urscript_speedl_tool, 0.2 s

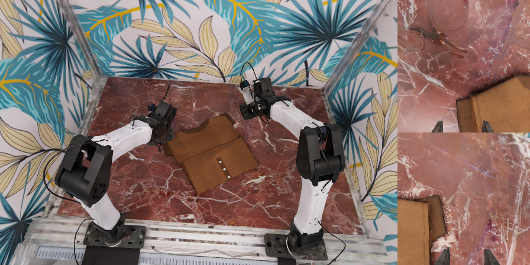R 217 790 628, -18 81 56, 91 -8 42, 32. L -136 807 503, -6 88 46, 96 -8 28, 36. Camera 884, 2 84 54, 100 -2 0

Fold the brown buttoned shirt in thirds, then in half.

speedl(in_tool([0.066, -0.035, 0.081, 0.21, -0.19, -0.21]), a=5) # right
rq_move(168) # right
speedl(in_tool([-0.046, 0.050, 0.026, 0.20, -0.28, -0.11]), a=5) # left
rq_move(160) # left
